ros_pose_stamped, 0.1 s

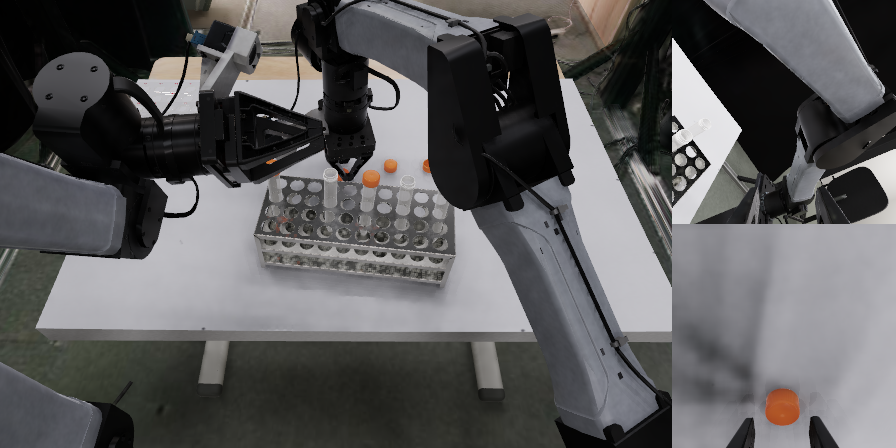R 434 1 24, -1 -2 -100, 99 14 -1, 34. L 268 39 241, 6 -100 4, -48 0 88, 36. Camera -56 14 549, 59 0 -81, 0 -100 0
right_pose: {position: {x: 0.4338, y: 0.0008, z: 0.0240}, orientation: {x: 0.654, y: 0.756, z: -0.008, w: 0.002}}
right_gripper: {position: 0.0345}
left_pose: {position: {x: 0.2684, y: 0.0386, z: 0.2407}, orientation: {x: 0.678, y: -0.151, z: 0.201, w: 0.691}}
left_gripper: {position: 0.0364}

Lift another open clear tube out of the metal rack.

right_pose: {position: {x: 0.4329, y: -0.0008, z: 0.0516}, orientation: {x: 0.658, y: 0.753, z: 0.005, w: -0.002}}
right_gripper: {position: 0.0353}
left_pose: {position: {x: 0.2754, y: 0.0371, z: 0.2273}, orientation: {x: 0.702, y: -0.137, z: 0.237, w: 0.658}}
left_gripper: {position: 0.0365}
